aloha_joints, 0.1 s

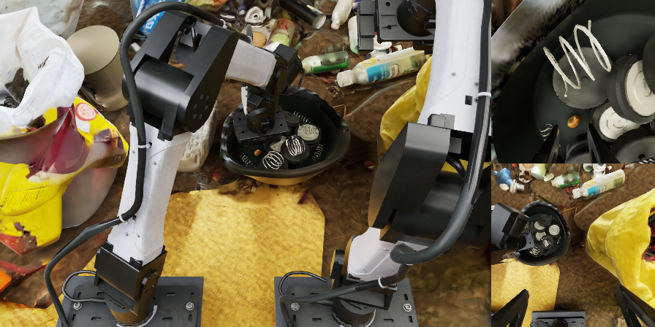R joints -13 77 98 -84 -5 -12, 272 -217 362, 47 -1 -88, 1 -100 1, 92. L joints -32 122 79 -40 -6 -45, 362 -30 39, 18 2 -98, 24 -97 2, 29. Camera -250 -2 754, 62 0 -79, 0 -100 1
[-0.551, 2.128, 1.383, -0.693, -0.107, -0.783, 0.32, -0.227, 1.347, 1.717, -1.474, -0.093, -0.217, 1.00]

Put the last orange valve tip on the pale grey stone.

[-0.553, 2.169, 1.386, -0.693, -0.111, -0.785, 0.30, -0.227, 1.347, 1.717, -1.474, -0.093, -0.217, 1.00]
